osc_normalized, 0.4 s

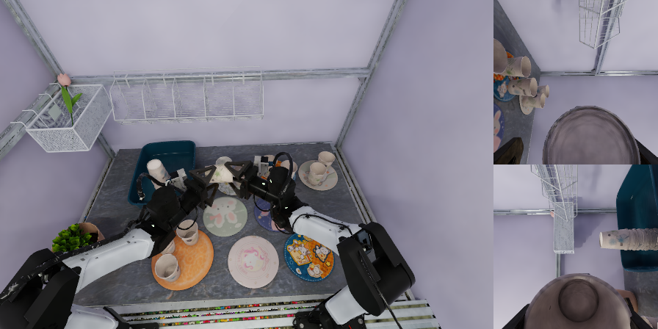R 387 -22 264, 57 82 -1, -1 0 -100, 70. L 380 27 251, 76 -65 -2, 2 -1 100, 84. Camera -63 -49 818, 65 -4 -76, -6 -100 0

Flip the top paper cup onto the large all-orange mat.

[-0.203, 0.126, -0.182, -0.327, -0.121, 0.153, -0.38, -0.034, 0.403, -0.147, 0.421, 0.023, -0.019, -0.81]
